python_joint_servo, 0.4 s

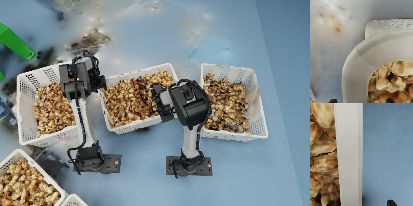R joints 25 109 49 -27 10 96, 276 -113 148, 12 -15 -98, -94 -34 -6, 49. L joints 11 139 100 -53 7 -7, 434 279 147, -1 -12 -99, 33 -94 11, 47. Camera -162 -36 1075, 49 -1 -87, 3 -100 2
right.servo_j([0.442, 1.907, 0.855, -0.476, 0.182, 1.672])
right.gripper.move(0.049)
left.servo_j([0.200, 2.428, 1.751, -0.932, 0.114, -0.130])
left.gripper.move(0.047)

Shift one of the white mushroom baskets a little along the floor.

right.servo_j([0.445, 1.902, 0.853, -0.437, 0.184, 1.675])
right.gripper.move(0.048)
left.servo_j([0.202, 2.420, 1.733, -0.887, 0.105, -0.119])
left.gripper.move(0.044)
